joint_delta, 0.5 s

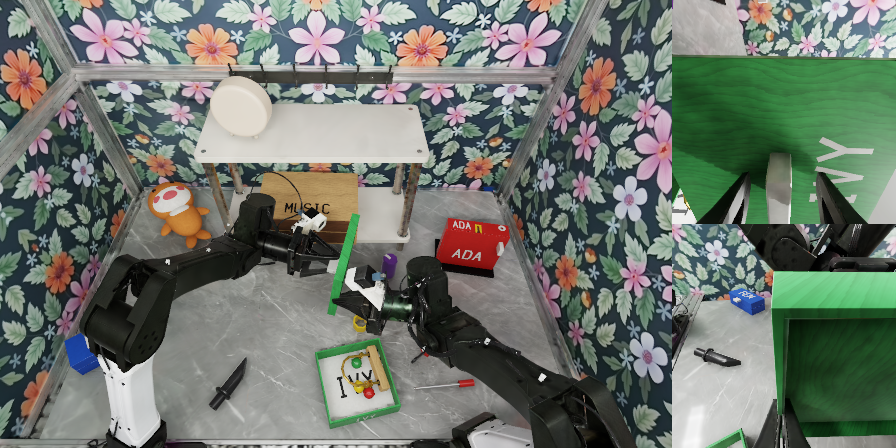R joints 24 69 32 16 -49 -20, 250 -57 198, 24 94 -25, 97 -24 5, 3. L joints -26 112 73 15 76 -64, 335 -42 211, -24 -96 -11, -7 -10 99, 49. Camera -130 -44 883, 64 -1 -76, 0 -100 1

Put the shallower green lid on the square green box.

R500500500500500500497 L499500495511500500499
